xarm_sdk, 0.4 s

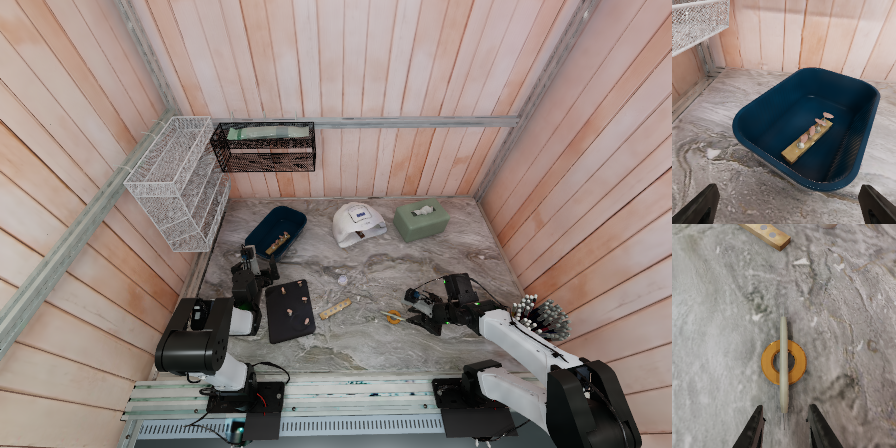R 199 -171 54, 25 62 -75, 93 -37 0, 30. L 376 314 105, 97 7 -24, 8 -99 6, 91. Camera -113 62 871, 64 -1 -77, -2 -100 0
right.set_servo_cartesian([198.7, -171.1, 53.9, 179.9, -41.5, 68.3])
right.set_gripper_position(278)
left.set_servo_cartesian([376.0, 314.1, 105.0, 166.8, -75.8, 17.5])
left.set_gripper_position(850)

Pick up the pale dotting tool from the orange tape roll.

right.set_servo_cartesian([201.9, -163.0, 32.3, 179.8, -41.4, 68.0])
right.set_gripper_position(270)
